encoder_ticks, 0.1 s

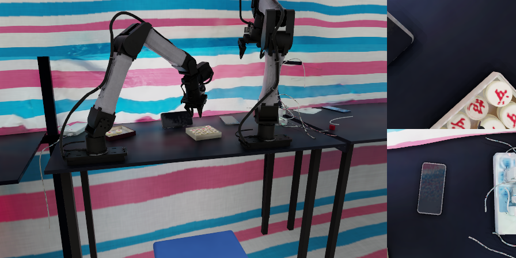R joints -14 77 99 -84 -6 -12, 274 -357 324, 49 -1 -87, 0 -100 1, 92. L joints -65 115 85 -39 -13 -29, 230 -93 79, 36 -23 -90, -55 -84 -1, 31. Camera -940 205 377, 93 -23 -29, -24 -97 0
1885,2923,3177,1090,1979,1912,92,1306,3358,3017,1608,1902,1717,31

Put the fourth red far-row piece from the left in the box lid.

1885,2923,3177,1090,1979,1912,92,1280,3384,3061,1616,1889,1736,31
